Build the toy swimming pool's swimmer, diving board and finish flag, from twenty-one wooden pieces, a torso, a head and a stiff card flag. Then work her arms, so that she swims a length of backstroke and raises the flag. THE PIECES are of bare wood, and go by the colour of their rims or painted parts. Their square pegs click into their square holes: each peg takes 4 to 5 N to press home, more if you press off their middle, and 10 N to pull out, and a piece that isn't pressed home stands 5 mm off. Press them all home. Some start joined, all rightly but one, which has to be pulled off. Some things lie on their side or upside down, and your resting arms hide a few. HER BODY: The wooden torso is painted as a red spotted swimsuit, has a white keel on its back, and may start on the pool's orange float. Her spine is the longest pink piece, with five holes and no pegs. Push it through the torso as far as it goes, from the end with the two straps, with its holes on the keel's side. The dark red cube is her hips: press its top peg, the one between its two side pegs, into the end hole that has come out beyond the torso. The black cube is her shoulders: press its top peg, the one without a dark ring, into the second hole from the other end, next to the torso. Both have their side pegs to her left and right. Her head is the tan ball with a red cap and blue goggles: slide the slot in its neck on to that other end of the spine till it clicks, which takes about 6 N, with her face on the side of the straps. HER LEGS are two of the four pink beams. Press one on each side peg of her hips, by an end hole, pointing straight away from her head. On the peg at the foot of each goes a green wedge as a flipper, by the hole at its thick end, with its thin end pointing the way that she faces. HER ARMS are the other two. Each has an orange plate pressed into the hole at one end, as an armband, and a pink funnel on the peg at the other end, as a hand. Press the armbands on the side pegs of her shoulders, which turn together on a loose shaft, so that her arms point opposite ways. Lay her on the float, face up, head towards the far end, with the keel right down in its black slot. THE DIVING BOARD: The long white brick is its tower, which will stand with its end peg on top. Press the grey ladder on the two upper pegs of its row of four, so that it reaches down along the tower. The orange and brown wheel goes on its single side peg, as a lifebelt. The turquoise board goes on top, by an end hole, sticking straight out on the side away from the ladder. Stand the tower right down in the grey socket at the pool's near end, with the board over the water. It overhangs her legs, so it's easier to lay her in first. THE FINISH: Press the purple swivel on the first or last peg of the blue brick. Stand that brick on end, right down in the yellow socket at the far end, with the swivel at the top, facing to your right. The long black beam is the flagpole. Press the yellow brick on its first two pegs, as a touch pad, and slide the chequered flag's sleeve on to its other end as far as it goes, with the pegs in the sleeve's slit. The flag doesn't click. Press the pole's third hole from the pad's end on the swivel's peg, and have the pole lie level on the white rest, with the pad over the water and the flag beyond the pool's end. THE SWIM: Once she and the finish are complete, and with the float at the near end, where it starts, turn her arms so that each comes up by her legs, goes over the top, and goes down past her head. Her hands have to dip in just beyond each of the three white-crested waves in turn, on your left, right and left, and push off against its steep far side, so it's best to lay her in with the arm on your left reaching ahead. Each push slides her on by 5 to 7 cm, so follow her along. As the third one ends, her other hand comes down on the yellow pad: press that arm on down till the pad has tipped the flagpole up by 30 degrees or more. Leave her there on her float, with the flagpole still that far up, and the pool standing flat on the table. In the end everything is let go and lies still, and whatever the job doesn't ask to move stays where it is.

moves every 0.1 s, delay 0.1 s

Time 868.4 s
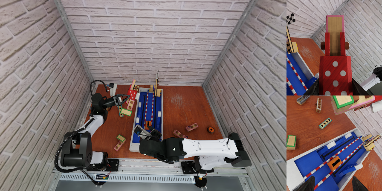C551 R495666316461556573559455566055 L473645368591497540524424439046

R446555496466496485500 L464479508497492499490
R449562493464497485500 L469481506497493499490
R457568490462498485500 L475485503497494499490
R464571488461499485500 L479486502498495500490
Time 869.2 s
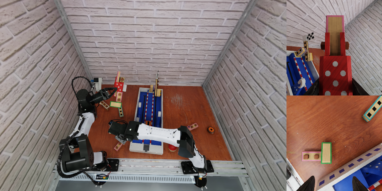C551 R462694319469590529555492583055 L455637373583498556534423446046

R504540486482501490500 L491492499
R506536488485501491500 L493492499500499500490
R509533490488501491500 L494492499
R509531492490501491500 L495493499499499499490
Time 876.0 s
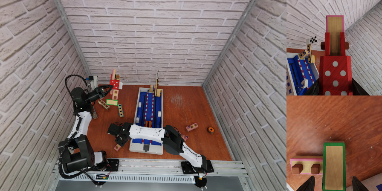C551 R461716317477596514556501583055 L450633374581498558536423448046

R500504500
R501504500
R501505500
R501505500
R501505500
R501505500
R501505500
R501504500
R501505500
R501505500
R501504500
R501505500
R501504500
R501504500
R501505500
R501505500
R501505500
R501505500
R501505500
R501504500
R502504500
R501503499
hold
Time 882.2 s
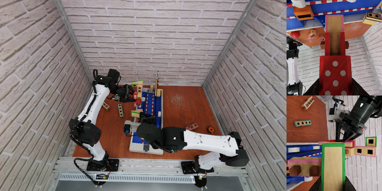C551 R494639327461535585507409541031 L487652362576564504504490599046

R513460508512499505490 L505519466473498505490
R513464510509500506490 L504515470478499504490
R512467511507501507490 L504513472482499503490
R511472510505501507490 L503511473485500501490
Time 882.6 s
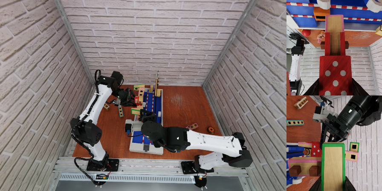C551 R495635330460529587505406533031 L488654356573568496502504600046

R509475508504500507490 L502509473487500500490
R508476506503500508490 L502504474489500500490
R508477505503500508490 L503500476491501499490
R508476504503499508490 L503500477492501499490
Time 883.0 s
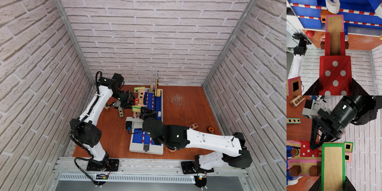C551 R496634332460528587505405532031 L488656353572569494501508600046

R508477504503499508490 L502502478491501499490
R508476503502500508490 L502504480491501499490
R508475501502500508490 L503503483491501499490
R508474500502500508490 L503504484491501499490
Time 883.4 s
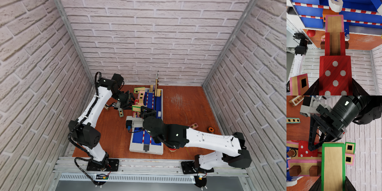C551 R496635334460528587504405532031 L487655351572569494501508600046

R508474499503500508490 L503504484491501499490
R509474500503500508490 L503504484491501499490
R509474500503500508490 L503504484491501499490
R509474500502500508490 L503504484492502499490
R509474500502500508490 L502504484492502499490
R509474500502500508490 L502504484492502499490
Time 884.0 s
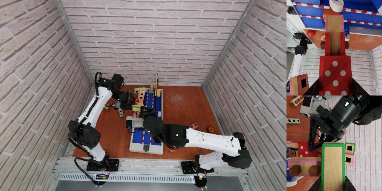C551 R495635334460528587504405532031 L488655351572569494500509600046

R509474500502501508490 L502504484492502499490
R509474500503501508490 L502503484492501499490
R509474500503501508490 L502503484492501499490
R509474500503501508490 L503502486493501498490
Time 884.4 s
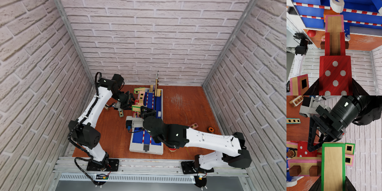C551 R495635334460528587504406533031 L488656351572569493500510600046

R509474500503501508490 L503501488494501498490
R509474500503501508490 L503501488494501498490
R509475500502501508490 L503500489494501498490
R507480500502501506490 L503500489494501498490
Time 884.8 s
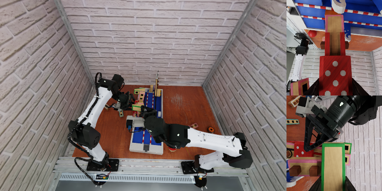C551 R497632333458526587507405531031 L487656350572569493500510600046

R504487500501501504490 L503500489494501498490
R502492501 L503500489494501498490
R501494501 L503500489494501498490
R501494501 L503500490494501498490
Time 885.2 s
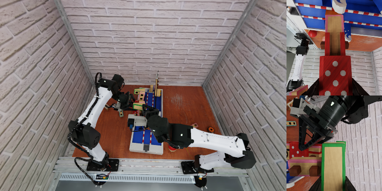C551 R497630333458524587509405531031 L487656350571570492501511599046

R501494501 L503499492495501498490
R501494501 L502499495497501498490
R501494501 L502499497
R501494501 L502499498
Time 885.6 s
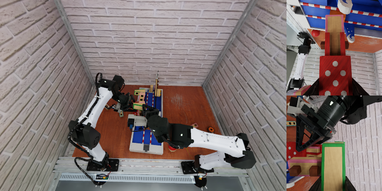C551 R497630333458524587509405531031 L488657348571569489501514599046

R501495501 L502499498
R501497501 L502499498
L502499498
L501499498
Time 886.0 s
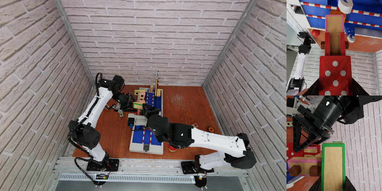C551 R497629333458523588511405530031 L488656348572569489501514599046

L501500499
hold
hold
hold
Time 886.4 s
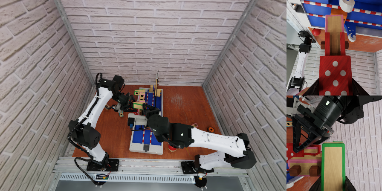C551 R498629333458523588511405530031 L488656348572568488502515599046

R502502500501501501490
R505504500501502502490
R504505503
R504508505
R501509508
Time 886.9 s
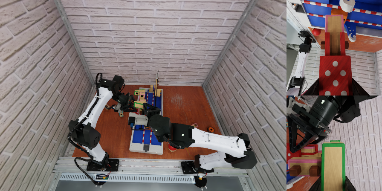C551 R499627334459521589515405529031 L488656348572568488502515599046

R500511508
R498511507
R496512503499497497490
R495512500499497497490
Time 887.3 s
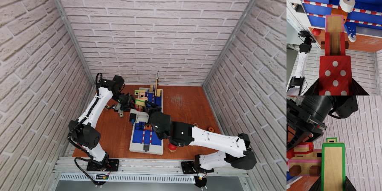C551 R500627338462520590517405528031 L488656348572568488502515599046

R494513498499496497490
R495513497499496497490
R495513497499497496490
R496512497499497496490
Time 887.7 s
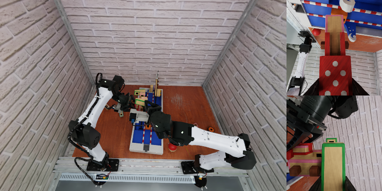C551 R500627338461520590517405528031 L488656348572568488502515599046

R496511497499497497490
R496511497499497497490
R496511497499497497490
R496511497499497497490
R496511497499497497490
R496510498499497497490
R497506498
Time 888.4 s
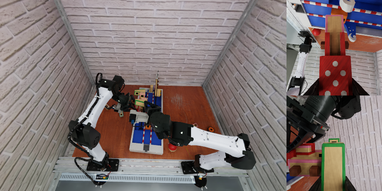C551 R499629337460521589515405529031 L488656348572568488502515599046

R499503499
R499502499
R500502499
hold
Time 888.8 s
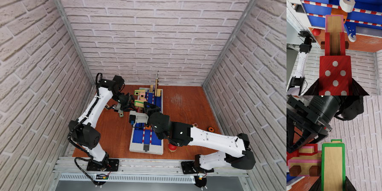C551 R499630337459522589514405529031 L488656348572568488502515599046

hold
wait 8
R499500502499501499490 L500500500
R499500504 L500500499
R500500506499502498490 L501499497
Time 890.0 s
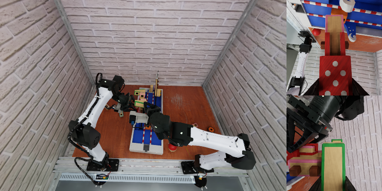C551 R499630337459522589513405529031 L488656348572568488502515599046

R501500509499503498490 L501498496499501499490
R501499509500503498490 L501497494
R501499509500503499490 L501496493498501499490
R500500508500503499490 L501496493
